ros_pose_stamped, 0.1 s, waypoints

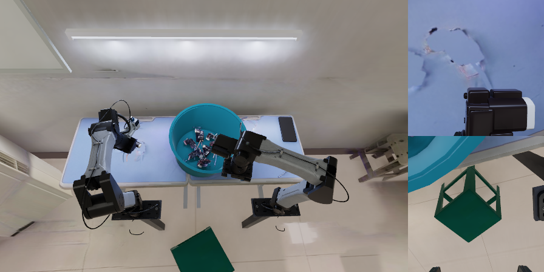R 82 -101 199, -9 2 -100, -23 -97 0, 59. L 250 339 133, 22 -11 -97, -40 -91 1, 25. Camera -175 41 991, 49 -3 -87, -2 -100 2
right_pose: {position: {x: 0.0821, y: -0.1015, z: 0.1988}, orientation: {x: -0.992, y: 0.118, z: 0.046, w: 0.005}}
right_gripper: {position: 0.0585}
left_pose: {position: {x: 0.2499, y: 0.3386, z: 0.1329}, orientation: {x: 0.971, y: -0.205, z: 0.121, w: 0.031}}
left_gripper: {position: 0.0250}

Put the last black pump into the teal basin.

right_pose: {position: {x: 0.0889, y: -0.1058, z: 0.1952}, orientation: {x: -0.998, y: 0.035, z: 0.039, w: -0.017}}
right_gripper: {position: 0.0596}
left_pose: {position: {x: 0.2498, y: 0.3387, z: 0.1328}, orientation: {x: 0.972, y: -0.198, z: 0.119, w: 0.031}}
left_gripper: {position: 0.0000}
